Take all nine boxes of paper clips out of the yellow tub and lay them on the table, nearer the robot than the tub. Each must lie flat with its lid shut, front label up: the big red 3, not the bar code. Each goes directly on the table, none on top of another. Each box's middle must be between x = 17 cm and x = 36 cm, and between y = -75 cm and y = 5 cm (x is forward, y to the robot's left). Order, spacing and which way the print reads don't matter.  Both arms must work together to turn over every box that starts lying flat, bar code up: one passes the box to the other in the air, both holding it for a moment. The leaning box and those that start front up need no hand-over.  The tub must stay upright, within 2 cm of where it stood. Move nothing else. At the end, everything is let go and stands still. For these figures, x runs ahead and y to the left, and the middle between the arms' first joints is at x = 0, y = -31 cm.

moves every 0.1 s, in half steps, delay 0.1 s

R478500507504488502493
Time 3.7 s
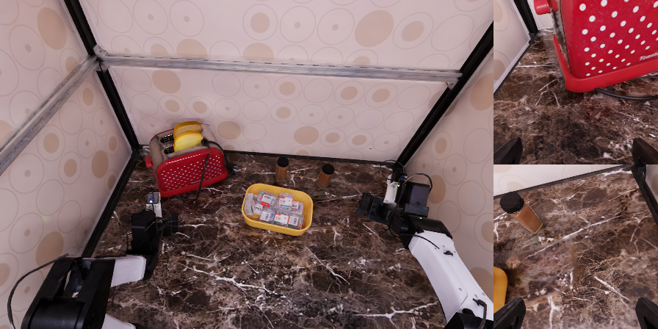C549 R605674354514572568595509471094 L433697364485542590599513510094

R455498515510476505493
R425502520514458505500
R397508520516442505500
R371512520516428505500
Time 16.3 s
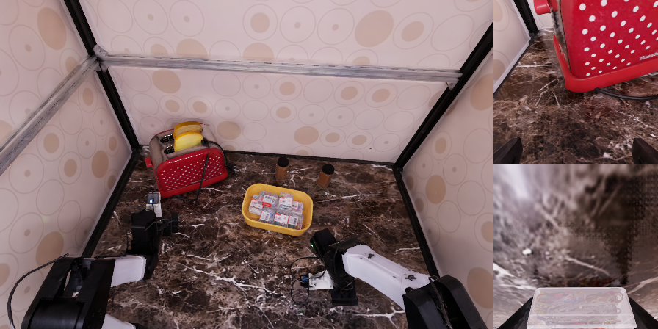C549 R581712305534594499509498600068 L433698364485542590599513510094

hold
hold
R500500498500500500527
R502500498500500500527
R502496494498500498524
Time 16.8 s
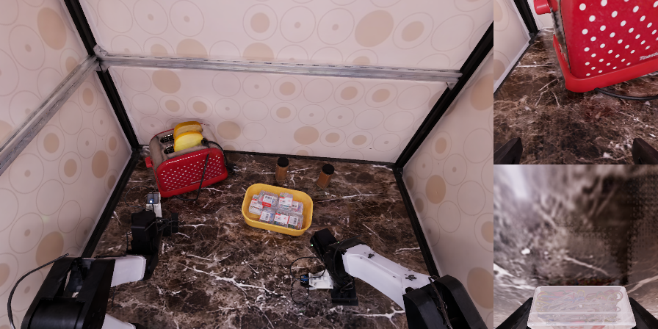C549 R581712305534594499509498600081 L433698364485542590599513510094

R502492492
R501480490494500498500
R501468488494500498500
R494454492
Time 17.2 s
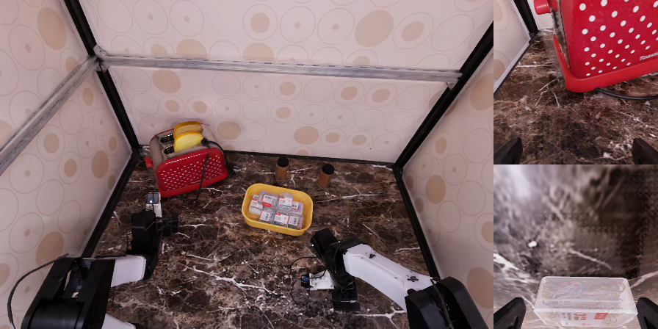C549 R581710305535594498509499600094 L433698364485542590599513510094

R489444491494500502500
R471434512495504512500
R456428529497508522500
R438424558500512536500
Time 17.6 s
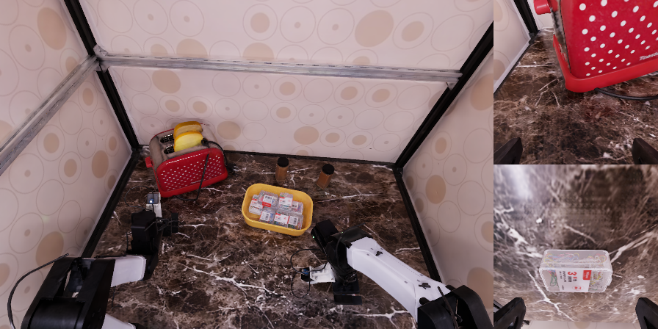C549 R578700308532595499508498600094 L433698364485542590599513510094

R427426576501516542500
R418448595501516546500
R411468607501516548500
R405494617499516550500
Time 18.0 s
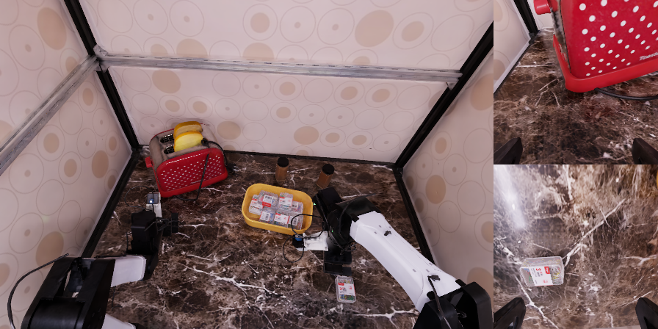C549 R568686324512599506515492599094 L433698364485542590599513510094

R400508624501518550500
R396516630501518552500
R394516636503518552500
R393514640505518552500
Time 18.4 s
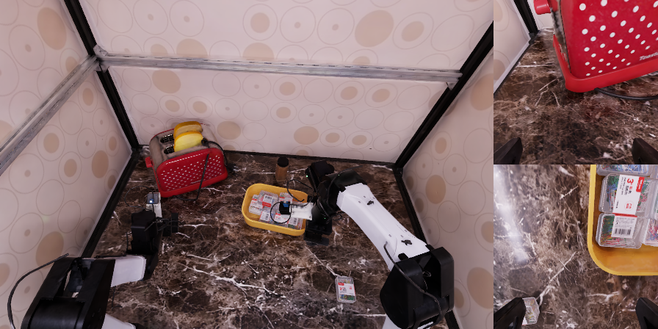C549 R554684344490599509523494597094 L433698364485542590599513510094

R395514640507518553500
R408516627505518548500
R419520615505518542500
R434530590502514532500
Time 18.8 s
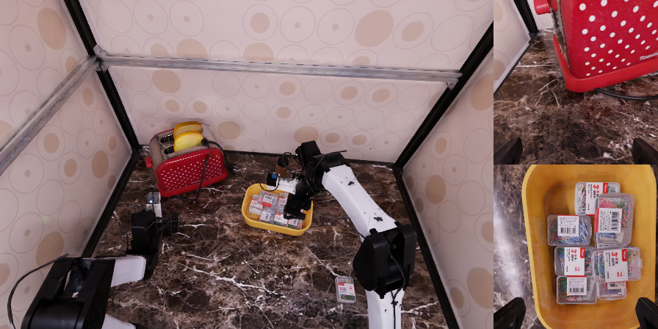C549 R541685365469594515531495595094 L433698364485542590599513510094

R446542571501510522500
R457552548497508514500
R462558532497506510500
R473548520498504508500
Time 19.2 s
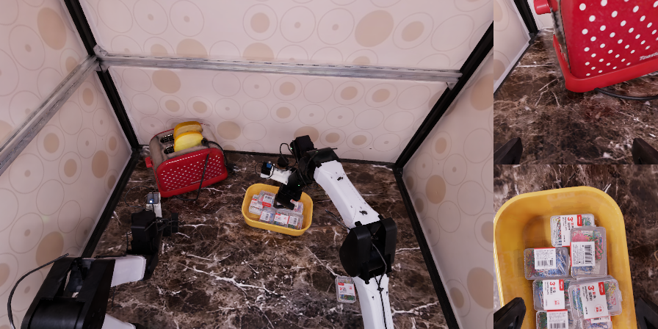C549 R535688374462591518537497593094 L433698364485542590599513510094

R475536517500502508500
R475534511498500506500
R478534507496500506500
R478536507496498506500
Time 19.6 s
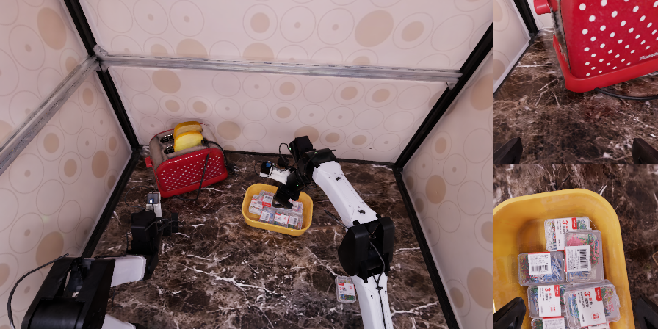C549 R535689376462590520538496592094 L433698364485542590599513510094

R478534507496498506500
R482528507
R486514505
R492496506
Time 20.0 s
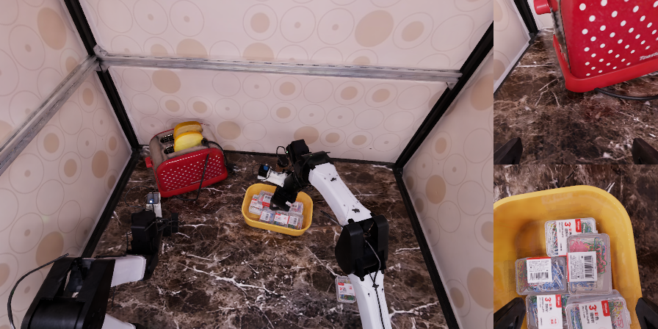C549 R533694376461591516538500593094 L433698364485542590599513510094

R498488506
R500490504
R502492502
R502494502
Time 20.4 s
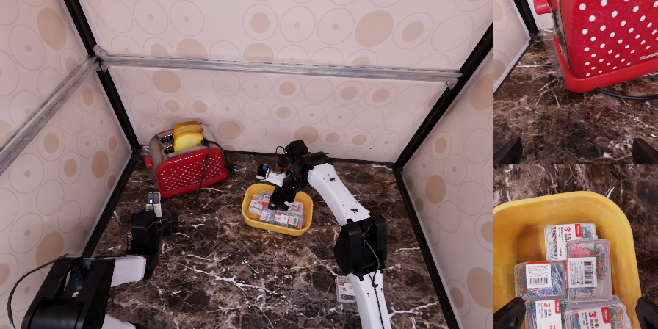C549 R532694376459590517538500593094 L433698364485542590599513510094

R502496500
R502496500
R504498498
hold
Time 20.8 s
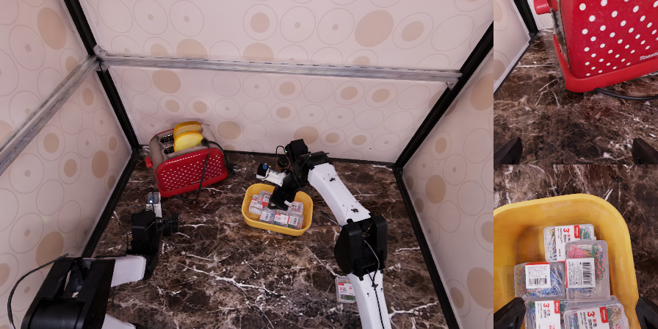C549 R532694377459590517537499593094 L433698364485542590599513510094

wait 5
R489514509504494504473
R477528517505488510473
R477530519505488510485
R477546519504490508500
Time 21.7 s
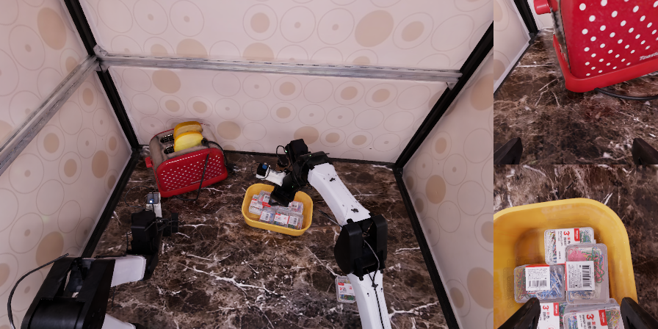C549 R530694377457588518536499593068 L433698364485542590599513510094

R479554517502492504500
R481548515
R485546509
R488544505
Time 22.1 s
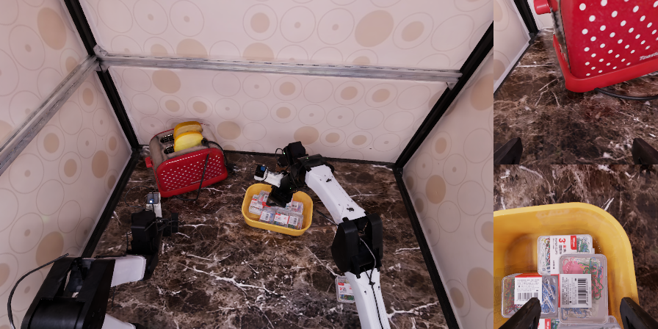C549 R529698380455587518534498594067 L433698364485542590599513510094

R488544503
R490548497
R492548498
R492552496
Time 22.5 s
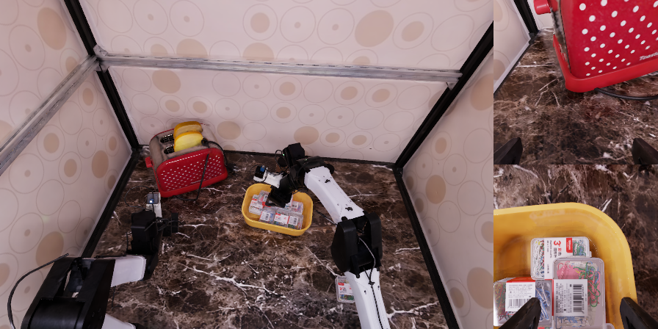C549 R528700381454587519534497594067 L433698364485542590599513510094

R492546496496496500500
R492540496
R492534496
R492534496
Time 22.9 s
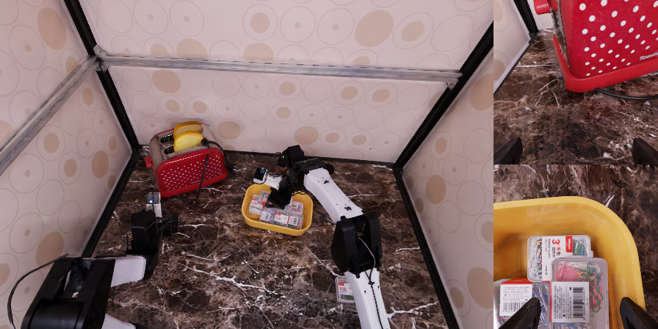C549 R528702381454587519534497594067 L433698364485542590599513510094

R492536494
R492534494
R494532494
R496526496
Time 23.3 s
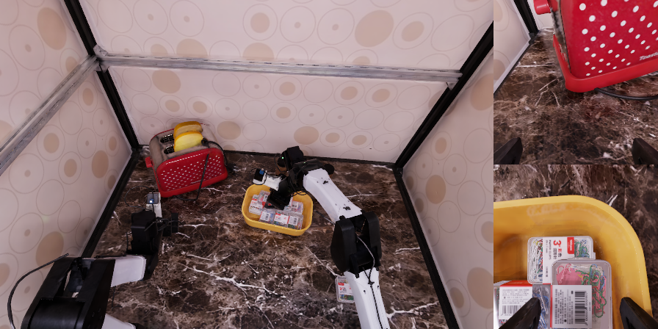C549 R528704380454587518533498594067 L433698364485542590599513510094

R500514500
R502502504
R504498506
R504498506
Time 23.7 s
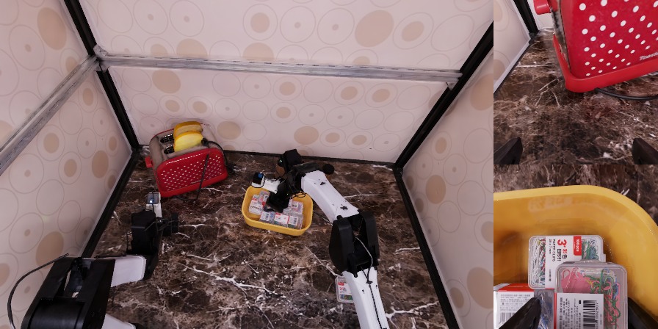C549 R527707379454587516532500595067 L433698364485542590599513510094

R504498506
R504498506
R504498506
R502498504
R502496504
R500498504
R502498504
R500498504
R500498504
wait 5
R502498502500500500460
R502498502500500500460
R500498496498500500460
R501498490496500500460
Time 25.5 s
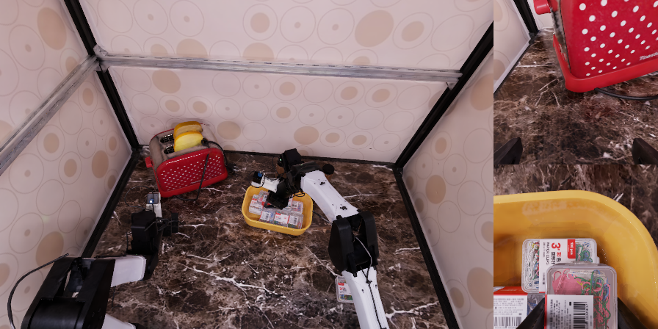C549 R527707381454587518532498595048 L433698364485542590599513510094

R501498490496502500460
R503488486494502500490
R503478482492502498490
R503460482492500500490
R501444486
